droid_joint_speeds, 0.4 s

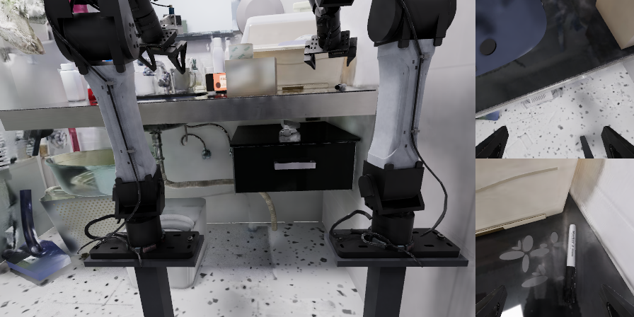R joints 9 89 105 -56 24 19, 416 -230 820, 75 -28 -60, -35 -94 0, 94. L joints 9 77 108 -83 11 28, 290 242 828, 62 -9 -78, -33 -93 -16, 94. Camera -406 6 760, 96 8 -27, 7 -100 -6

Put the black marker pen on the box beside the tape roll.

[-0.05, 0.06, 0.02, -0.01, 0.04, 0.03, 0.00, 0.00, 0.00, 0.00, 0.00, 0.00, 0.00, 0.00]
